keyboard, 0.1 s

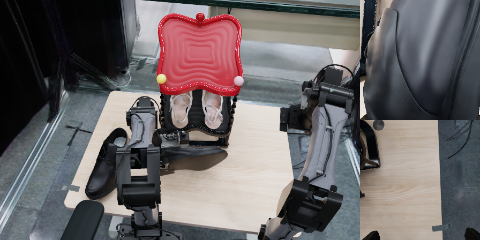R 361 680 603, 4 89 44, 99 3 -14, 92. L -44 863 632, 31 94 16, 11 13 -99, 85. Camera 974, 1 73 68, 100 -1 0

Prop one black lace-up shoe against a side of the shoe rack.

L> d3 i1 x41
